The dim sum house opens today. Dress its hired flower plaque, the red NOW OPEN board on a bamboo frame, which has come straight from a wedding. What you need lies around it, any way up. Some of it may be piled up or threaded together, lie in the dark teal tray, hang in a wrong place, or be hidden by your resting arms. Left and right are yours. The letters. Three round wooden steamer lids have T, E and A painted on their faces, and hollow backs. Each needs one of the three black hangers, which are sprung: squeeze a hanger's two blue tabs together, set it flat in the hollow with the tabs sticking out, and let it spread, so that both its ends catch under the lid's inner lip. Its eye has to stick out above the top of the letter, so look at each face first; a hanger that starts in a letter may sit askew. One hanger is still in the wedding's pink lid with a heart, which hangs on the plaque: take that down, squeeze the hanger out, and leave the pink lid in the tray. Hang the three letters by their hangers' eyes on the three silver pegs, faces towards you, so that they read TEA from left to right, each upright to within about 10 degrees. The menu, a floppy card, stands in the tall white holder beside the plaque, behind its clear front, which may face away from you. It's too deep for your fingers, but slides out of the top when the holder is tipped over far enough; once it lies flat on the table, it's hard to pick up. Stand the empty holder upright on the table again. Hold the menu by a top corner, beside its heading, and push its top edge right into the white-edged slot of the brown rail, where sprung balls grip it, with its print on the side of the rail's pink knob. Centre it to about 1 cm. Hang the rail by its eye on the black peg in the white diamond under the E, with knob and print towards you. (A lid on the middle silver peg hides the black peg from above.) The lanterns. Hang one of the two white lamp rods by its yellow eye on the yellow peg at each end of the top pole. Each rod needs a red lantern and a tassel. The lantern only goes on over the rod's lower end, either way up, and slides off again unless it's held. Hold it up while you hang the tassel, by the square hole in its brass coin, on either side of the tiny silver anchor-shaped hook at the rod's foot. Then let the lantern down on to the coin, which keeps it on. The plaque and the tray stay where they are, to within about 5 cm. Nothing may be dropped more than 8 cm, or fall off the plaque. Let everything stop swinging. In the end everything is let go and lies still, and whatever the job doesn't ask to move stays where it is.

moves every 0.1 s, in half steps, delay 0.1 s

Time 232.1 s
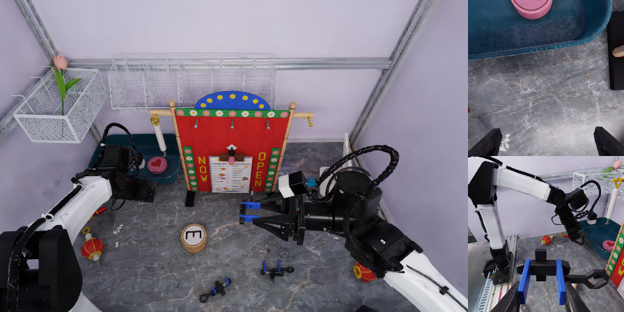C548 R510610314402516514515509598037 L424673361504590544599502487089

L592496362469584524500
L591500365469590526500
L583498380471592526500
L579496395471592526500
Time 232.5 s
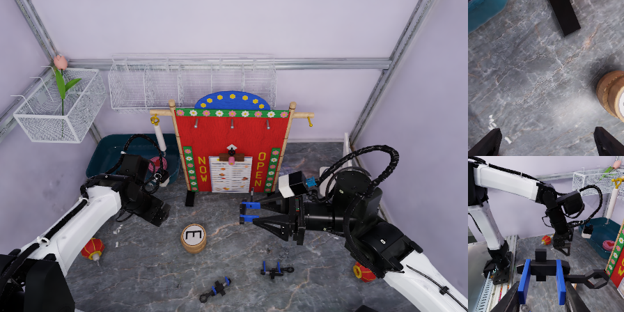C548 R510610314402516514515509598037 L440672345509596528584508446089

L578492417471592526500
L579486439473594526500
L580490463475592524500
L579496469475592524500
